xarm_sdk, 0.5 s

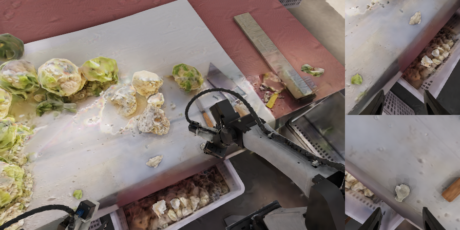R 306 -200 51, 19 16 -97, 63 -77 -1, 57. L 231 223 128, 41 -49 -77, -77 -64 0, 57. Camera 160 26 746, 41 -19 -89, -41 -91 1
right.set_servo_cartesian([306.3, -199.8, 51.2, -179.6, -14.3, 39.3])
right.set_gripper_position(518)
left.set_servo_cartesian([231.3, 222.9, 128.0, 180.0, -40.0, -50.2])
left.set_gripper_position(517)

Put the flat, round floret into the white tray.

right.set_servo_cartesian([314.7, -192.4, 17.0, -179.6, -14.3, 39.1])
right.set_gripper_position(469)
left.set_servo_cartesian([231.2, 222.9, 127.9, 179.9, -40.0, -50.1])
left.set_gripper_position(524)
